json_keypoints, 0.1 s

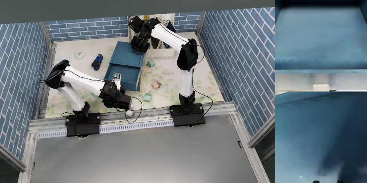R 296 -34 245, 27 27 -92, -38 -85 -36, 21. L 77 82 182, 82 -27 -51, -31 -95 0, 15. Camera -696 67 1150, 61 -7 -79, -11 -99 0
{"right": {"points": [263.5, -66.2, 356.0, 303.7, -16.8, 252.3, 288.3, -51.4, 237.8]}, "left": {"points": [-21.4, 114.3, 242.9, 71.7, 65.7, 182.3, 82.5, 98.9, 182.3]}}

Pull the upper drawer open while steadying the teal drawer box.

{"right": {"points": [263.9, -65.7, 345.5, 300.1, -20.1, 238.7, 284.4, -54.6, 226.1]}, "left": {"points": [-19.5, 117.0, 246.7, 73.7, 70.9, 184.9, 83.3, 99.6, 185.4]}}
